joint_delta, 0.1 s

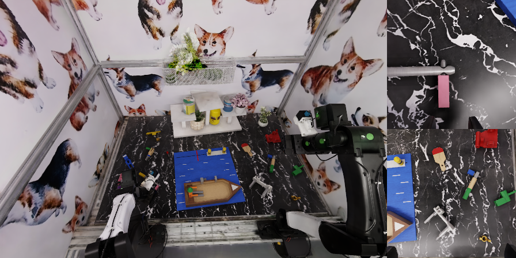R joints -4 66 99 -92 -2 -2, 212 -311 345, 52 0 -85, 0 -100 0, 90. L joints 14 51 18 -36 23 41, 181 281 32, 39 -30 -87, -53 -85 5, 31. Camera -145 74 863, 66 -1 -75, -3 -100 -2

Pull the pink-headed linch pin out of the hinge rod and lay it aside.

L474523486570477464499
